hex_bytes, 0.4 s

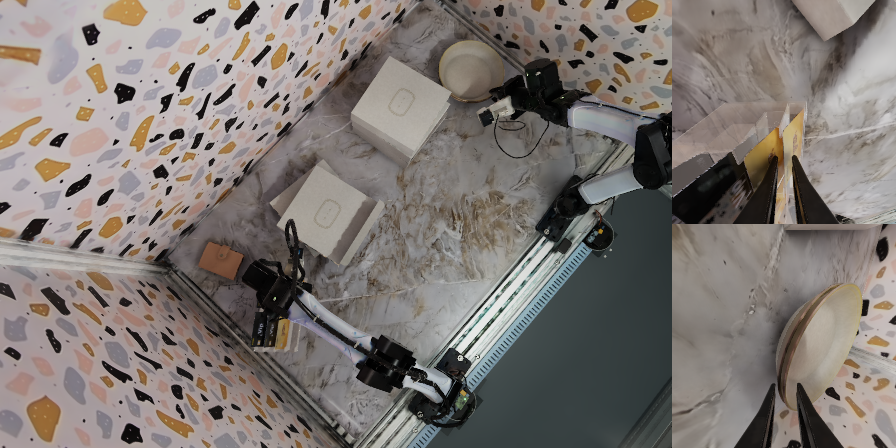R 454 1110 555, -38 78 50, -48 -63 62, 22. L -113 1104 -7, -1 100 -1, 99 1 -14, 14. Camera 1164, 0 99 16, 100 0 0

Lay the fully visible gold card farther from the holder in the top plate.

7FF8008027FF800800C40801803803800800800DAC
